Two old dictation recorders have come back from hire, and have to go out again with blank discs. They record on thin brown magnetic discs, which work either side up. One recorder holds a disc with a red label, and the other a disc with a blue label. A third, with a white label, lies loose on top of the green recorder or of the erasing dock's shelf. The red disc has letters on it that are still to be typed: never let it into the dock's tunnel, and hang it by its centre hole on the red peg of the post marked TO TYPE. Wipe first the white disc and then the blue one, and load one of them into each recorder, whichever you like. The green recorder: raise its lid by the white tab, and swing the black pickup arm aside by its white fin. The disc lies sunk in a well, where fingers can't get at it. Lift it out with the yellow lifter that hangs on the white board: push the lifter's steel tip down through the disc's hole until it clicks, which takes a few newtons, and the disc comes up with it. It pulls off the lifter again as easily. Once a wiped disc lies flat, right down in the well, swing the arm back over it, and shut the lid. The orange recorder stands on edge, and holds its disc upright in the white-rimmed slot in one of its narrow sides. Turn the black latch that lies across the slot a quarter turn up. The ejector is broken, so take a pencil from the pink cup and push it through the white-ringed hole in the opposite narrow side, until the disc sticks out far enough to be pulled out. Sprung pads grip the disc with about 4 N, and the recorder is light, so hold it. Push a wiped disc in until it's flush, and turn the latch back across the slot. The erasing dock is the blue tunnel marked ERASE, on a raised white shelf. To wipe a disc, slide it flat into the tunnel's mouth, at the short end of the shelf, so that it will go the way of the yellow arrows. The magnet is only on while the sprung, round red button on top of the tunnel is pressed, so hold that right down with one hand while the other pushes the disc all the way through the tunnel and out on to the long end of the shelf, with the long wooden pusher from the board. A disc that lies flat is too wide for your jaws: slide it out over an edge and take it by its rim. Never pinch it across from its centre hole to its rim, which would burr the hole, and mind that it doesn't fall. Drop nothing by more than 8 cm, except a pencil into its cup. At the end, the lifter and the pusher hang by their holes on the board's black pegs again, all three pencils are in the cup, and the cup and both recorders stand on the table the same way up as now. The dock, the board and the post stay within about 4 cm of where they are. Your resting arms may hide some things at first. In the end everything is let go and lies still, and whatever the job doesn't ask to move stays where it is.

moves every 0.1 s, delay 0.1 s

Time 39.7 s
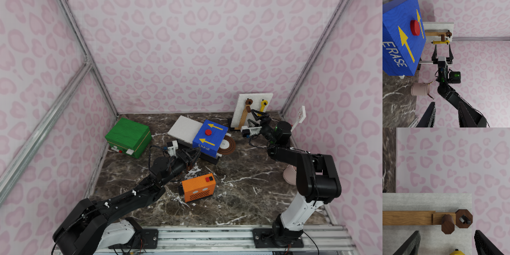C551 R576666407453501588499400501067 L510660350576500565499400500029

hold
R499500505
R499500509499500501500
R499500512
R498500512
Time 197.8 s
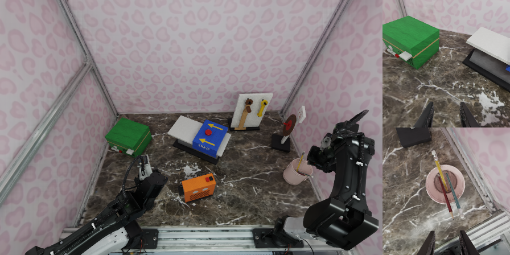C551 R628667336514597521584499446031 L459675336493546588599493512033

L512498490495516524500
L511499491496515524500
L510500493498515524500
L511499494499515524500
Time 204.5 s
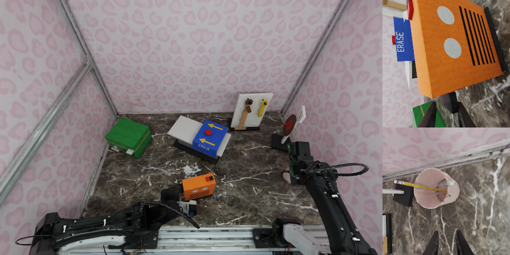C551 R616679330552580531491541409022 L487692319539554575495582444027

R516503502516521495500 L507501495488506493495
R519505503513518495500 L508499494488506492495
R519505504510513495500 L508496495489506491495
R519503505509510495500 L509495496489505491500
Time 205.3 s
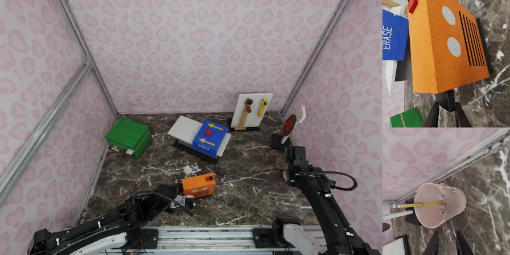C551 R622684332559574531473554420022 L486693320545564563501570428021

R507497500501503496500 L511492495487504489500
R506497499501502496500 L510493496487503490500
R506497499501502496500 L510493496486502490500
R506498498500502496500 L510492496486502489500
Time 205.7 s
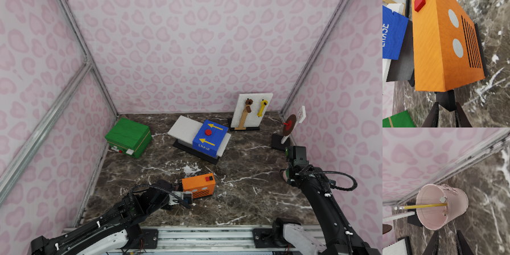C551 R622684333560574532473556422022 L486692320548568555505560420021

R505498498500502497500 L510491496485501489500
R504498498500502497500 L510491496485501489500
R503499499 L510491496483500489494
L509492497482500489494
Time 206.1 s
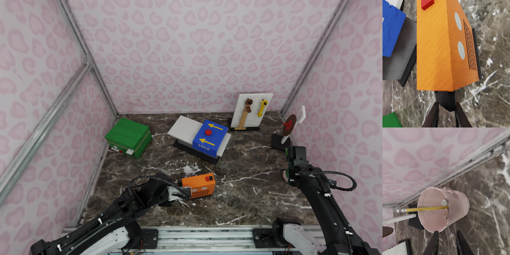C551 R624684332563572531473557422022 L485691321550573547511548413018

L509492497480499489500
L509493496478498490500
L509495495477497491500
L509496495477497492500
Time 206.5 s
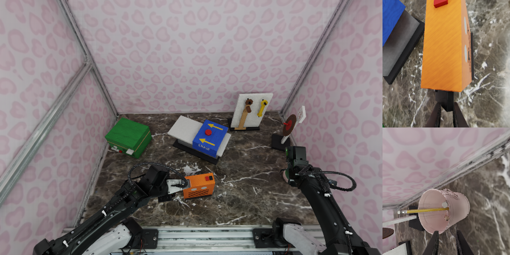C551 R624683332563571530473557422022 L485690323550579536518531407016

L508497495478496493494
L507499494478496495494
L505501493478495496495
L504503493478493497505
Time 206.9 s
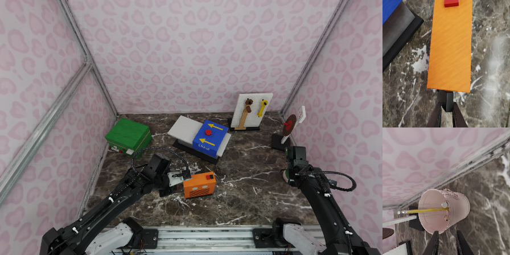C551 R624683332563571530473557422022 L486688324550583525524514404014

L503504492483495497500
L503504491488497497500
L502505490491499497500
L502505490492499497500
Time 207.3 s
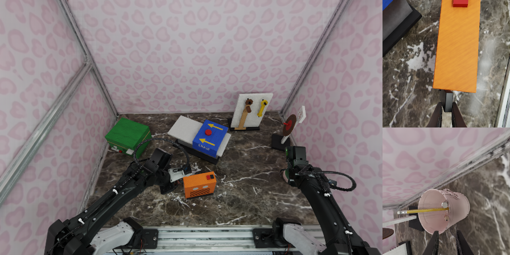C551 R624684332563571530473557422022 L487688325549585520528507404013

L502505490492499497515
L502505490492499497515
L502504491493500498509
L502503494496501498500
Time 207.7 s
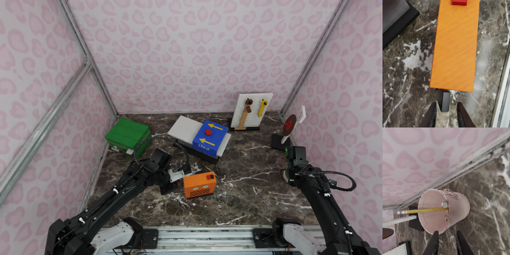C551 R624684332563571530473557422022 L487688323550585516530501405026

L502502497
L502502497
L501502497
L501502497
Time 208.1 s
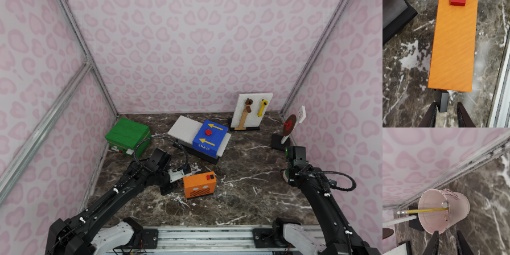C551 R624684332563571530473557422022 L487688323551585515530500405026

L496496497
L493490496
L490486496
L492485497
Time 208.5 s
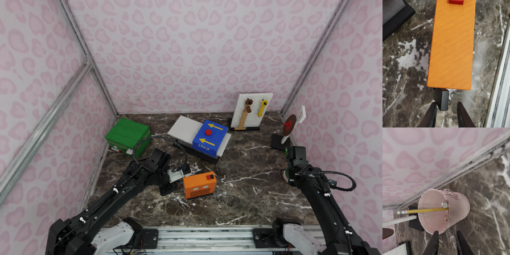C551 R624684332563571530473557422022 L486689322551585513530496405026

L493482499503501500500
L494481502505501500500
L494480505506501500500
L494479505506501500500
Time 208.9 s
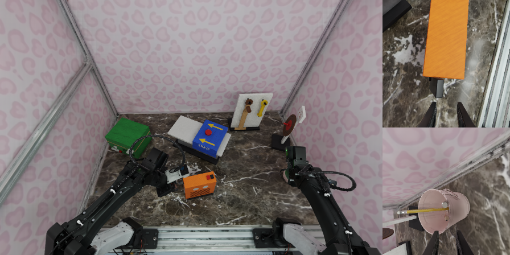C551 R624684332563571530473557422022 L484686320551586510530494405026

L494480505506501500500
L494480504506501500500
L495483504506501500500
L497485505506501500500
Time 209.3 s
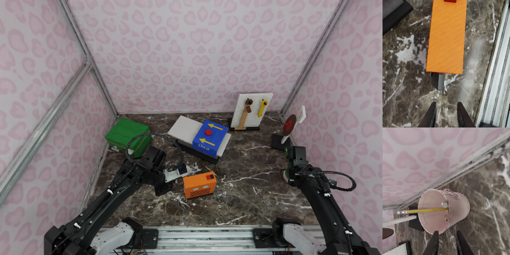C551 R624684332563571530473557422022 L483684319551586510530494405026

L498487506506501500500
L498488507506501500500
L499488507506500500500
L499488507507500500500
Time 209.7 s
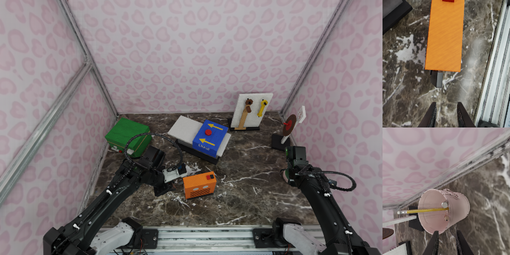C551 R624684332563571530473557422022 L482683319551586510529494404026

L499490507506500500500
L498494505504500501500
L498498504
L498501503
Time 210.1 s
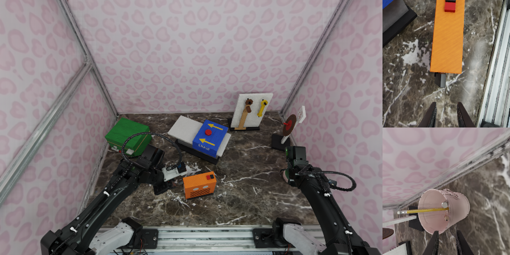C551 R624684332563571530473557422022 L482680320552584514528498404026

L498502501
L499502501
hold
hold
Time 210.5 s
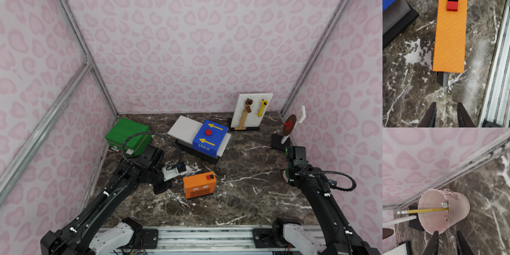C551 R624684332563571530473557422022 L482680321551585515529499404026

hold
R501501500 L503504502504503499500
R502502501 L507507503508507498500
R503503502 L509510506512510498500
R504503503 L510512506513511498500
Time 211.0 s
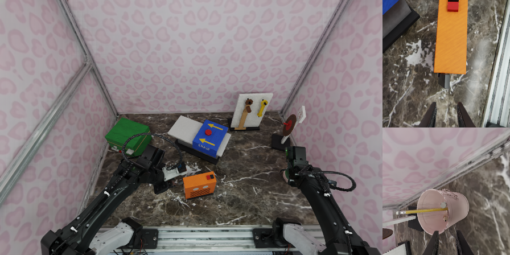C551 R624684332563572530473556422022 L482681322551584516526502404026

R505502505 L512510507513511497500
R505502505 L513510507512510497500
R503501505 L513509506509507497500
R502500504 L512509505507505498500
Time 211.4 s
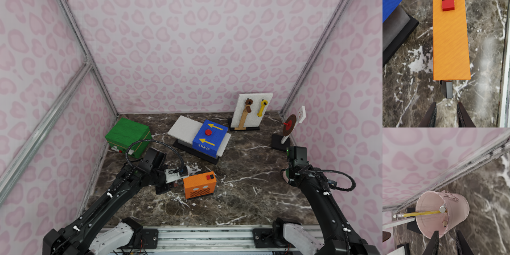C551 R625686333563572529472556422022 L485686324554582520517512402026

R501499503 L511509504504503498500
R501498502 L511511504503502499500
R503500502 L508510502
R504502503 L506508501
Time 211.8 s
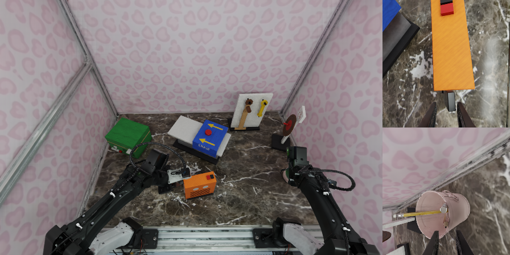C551 R625686333563572530473556422022 L487687325555581521514516402026

R505503504 L503505500
R505504504 L503505499
R505504505 L503506498499500499473
R505504505 L502506498499500499473
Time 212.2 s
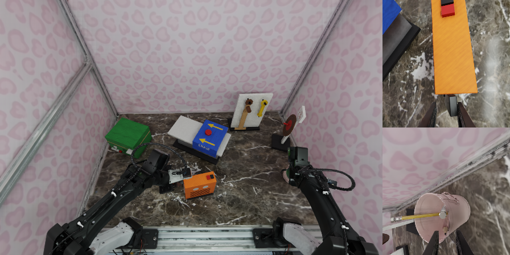C551 R627687333563572529472556422022 L488687325556580522514517402018

R505503505 L502504499499500499490
R505503505 L501505495497501500491
R505503506 L501505495497501500491
R506505506 L501505495497501500491
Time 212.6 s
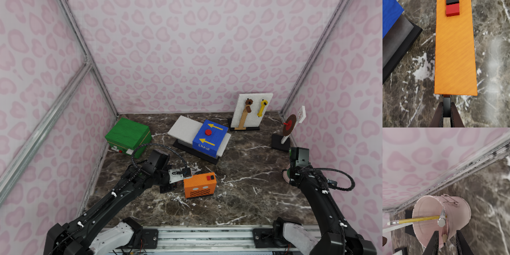C551 R628689334563572529472556422022 L488688326556580524515518403009

R505503506 L500505496494499500491
R503500505 L500504498490497501491
R501498504 L499504499486496502491
R501497503 L499502499484494502491
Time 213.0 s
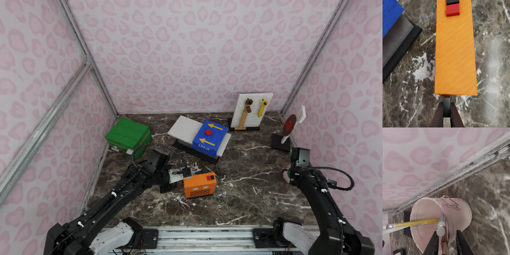C551 R629690335563572529472556422022 L489687327556580521516515402009

R501498503501499500479 L497502499484493503491
R501498502501499500479 L494504498485492504491
R500500500500500500494 L500500500500500500491
R500500500500500500495 L500500500500500500491
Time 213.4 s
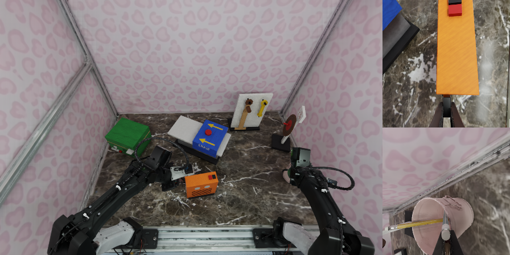C551 R630690335563572530473556422006 L490687327556581516518507402009

R500500500500500500495 L498501499
L498501500
L498501500
L498501500
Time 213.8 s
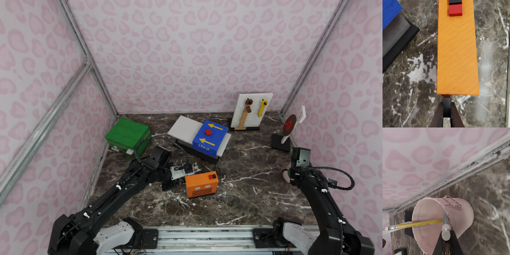C551 R630690335563572530473556422006 L490687327557580517518508402009

L498501500501501501518
L498501500501500501518
L498501500500500501515
L499496502
L500495503
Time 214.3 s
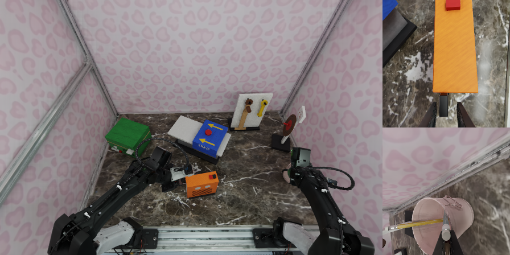C551 R630690335563572530473556422006 L490689326556581516518507402026

L500495504
L495487502
L490480500
L487474498
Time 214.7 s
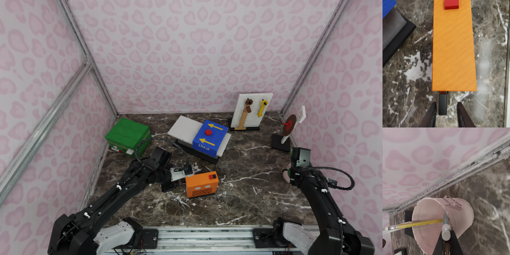C551 R630690335563572530473556422006 L489688326555582516517507402026

L484472496
L489480494
L495489493
L500495493
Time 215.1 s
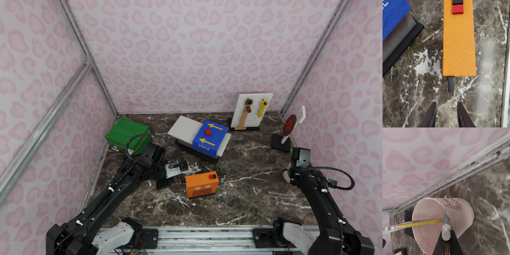C551 R630690335563572530473556422006 L484682326554582518518510402026

L501496496
L502495498
L502494498
L502494499
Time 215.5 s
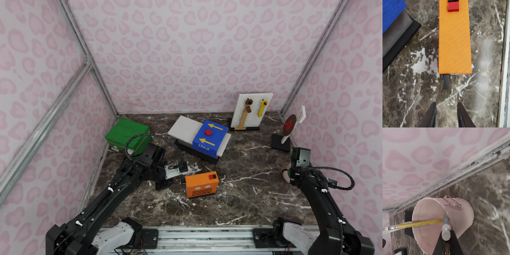C551 R630690335563572530473556422006 L484682325555582517518508402026

L501495500
L501496501
hold
hold
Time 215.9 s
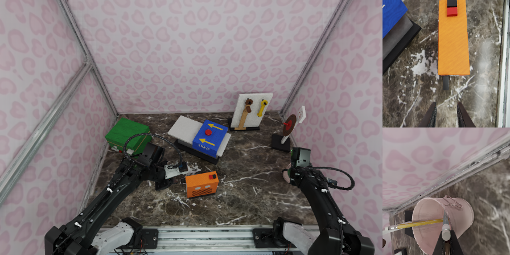C551 R630690335563572530473556422006 L485681325556581517517508402026

hold
hold
R500497499 L513493498499499502540
R500493498 L525486495496498504540
R500491498 L530484495495497505530
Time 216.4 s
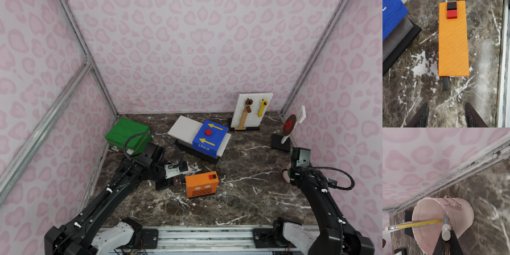C551 R630690335563572530473556422006 L487679325557581516516509402055

R500487497 L526506501493495507509
R500484497 L521529505491494510500
R500482497 L520540508491495510500
R500475493 L520539510495496508490
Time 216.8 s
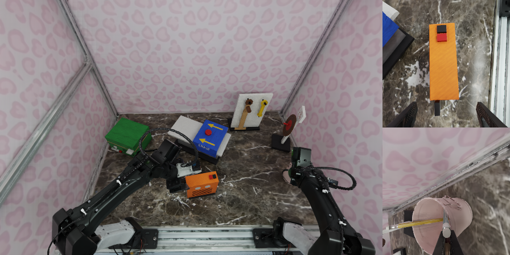C551 R629688334562572529473555421006 L498680324552585508514501401074

R499470489 L517535510499496504490
R499461483 L515533508501496502492
R498457478 L513535507500496502500
R498464478 L512530506500497502500
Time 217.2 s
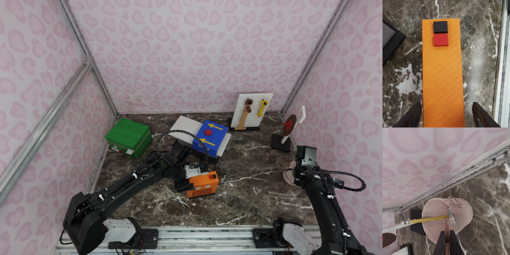C551 R629680331563571531473557422006 L502687325550586508515500401063

R497466475 L507522506501497502500
R497467473497500501495 L503514504501497502500
R497467475 L500511502501497503500
R493464475498498502495 L499512500500498503500
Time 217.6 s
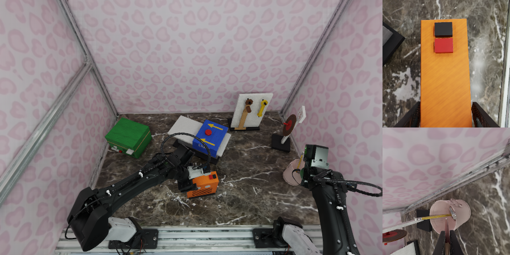C551 R629667324563571531473558423006 L505691327551586509516501401063

R489465475497496504495 L499512499500498503500
R490473479497496504495 L498512499499498503500
R481484484497492509495 L498511499499498503500
R471495488496487513495 L498508500
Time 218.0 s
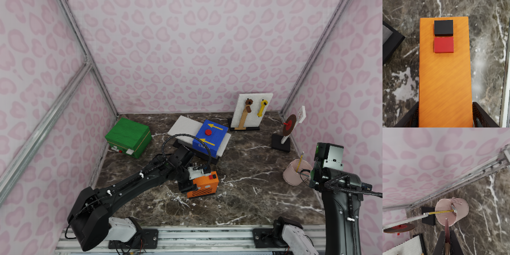C551 R627658319560573533473557423006 L505692327550586509517501401063

R464500491496483517495 L499504500500499501460
R460503493497481519495 L500502500500500501460
R459509496496481520495 L500500500500501500460
R459512498496481520495 L500500500500501500460
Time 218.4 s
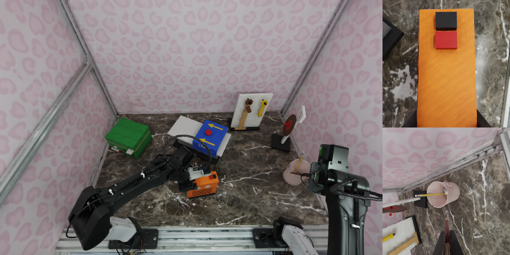C551 R616659317540583538478549416006 L505694327548587510518501402051

R460514501496481521495 L500500500500501500460
R460515505496481521495
R461517507495481522495
R462520509494482522495
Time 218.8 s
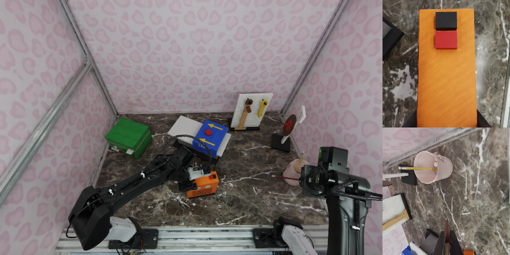C551 R605663318517590540484542411006 L505694327548587510518501402051

R463521510493482522495
R464519510494483522495
R466517511494483522495
R467516511493484522495
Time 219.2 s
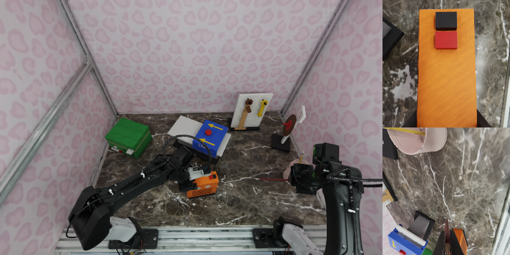C551 R597670320494594533490532406006 L505694327548587510518501402051

R468516513493485523495
R468516513492486523495
R469516514492486523495
R469513514493487523495
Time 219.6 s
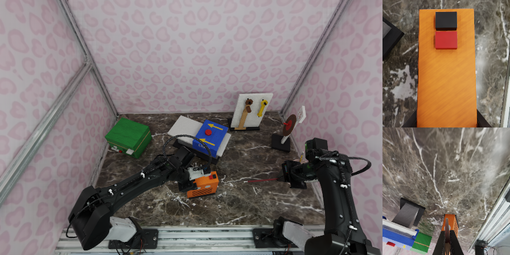C551 R589678325468593517498517402006 L505694327548587510518501402051

R469514515493487524495
R468515515492488525495
R470517516492489525495
R470518517492490525495
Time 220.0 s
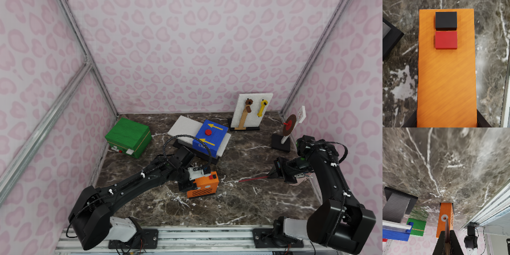C551 R582685331447585503507508401006 L505694327548587510518501402051

R474519518493491525495
R478517517494492523495
R482512514496494520495
R483507511499496516495
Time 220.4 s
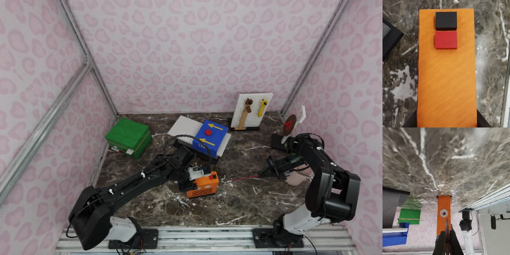C551 R577694335431571489514499401006 L505694327548587510517501402051

R484503509501498512495
R485502507501499510495
R487503505499499509495
R488504502497499508495
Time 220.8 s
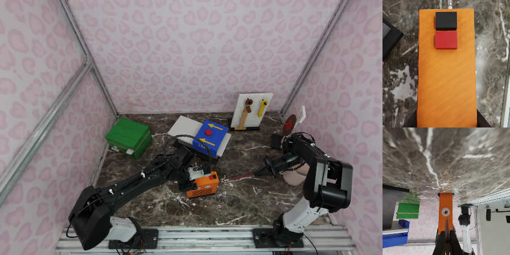C551 R575696338426566489517502401006 L505694327548587509517501402051

R488504500496500507495
R488503500497500507495
R488503500496500507495
R490502499496500507495
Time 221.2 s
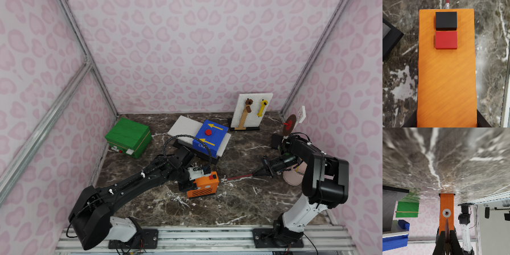C551 R573699339424564488518502402006 L505694327548587509517501402051

R491500498496500506495
R492497497497500505495
R492496497497501505495
R492496497497501504495
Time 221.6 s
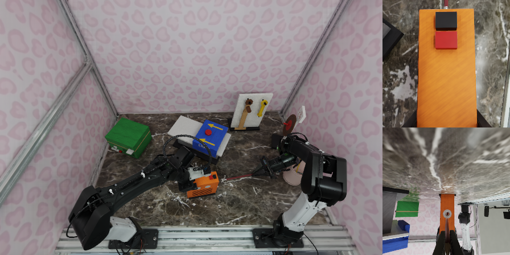C551 R573700340423563487518502402006 L505694327548587509517501402051

R493496496496501504495
R494496497497500504495
R496497497497501503495
R498497497497500502495
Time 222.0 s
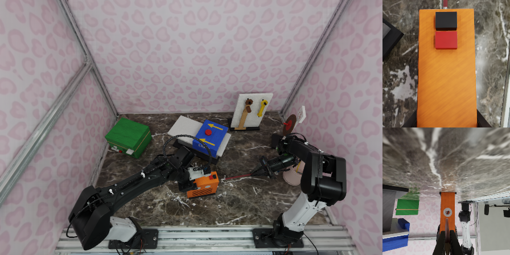C551 R571699339421561487518502402006 L505694327548587509517501402051

R499498497
R499499498
hold
hold
